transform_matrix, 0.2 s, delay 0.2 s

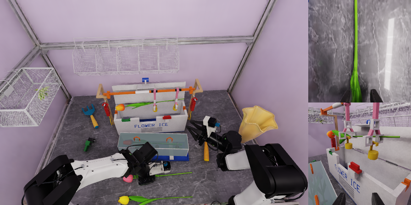R 344 -177 187, 62 78 9, 78 -62 0, 35. L 172 9 27, 0 -40 -92, -100 -5 3, 26. Camera -62 11 809, 67 -3 -74, -5 -100 -1
right matrix: -0.060 0.782 0.620 0.344 -0.070 -0.623 0.779 -0.177 0.996 0.004 0.092 0.187; gripper: 0.035
left matrix: 0.056 -0.998 -0.004 0.172 -0.914 -0.049 -0.402 0.009 0.401 0.027 -0.916 0.027; gripper: 0.026

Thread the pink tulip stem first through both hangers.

right matrix: -0.060 0.782 0.620 0.344 -0.070 -0.623 0.779 -0.177 0.996 0.003 0.092 0.187; gripper: 0.036
left matrix: 0.050 -0.999 0.021 0.178 -0.913 -0.055 -0.404 0.002 0.405 0.001 -0.914 0.015
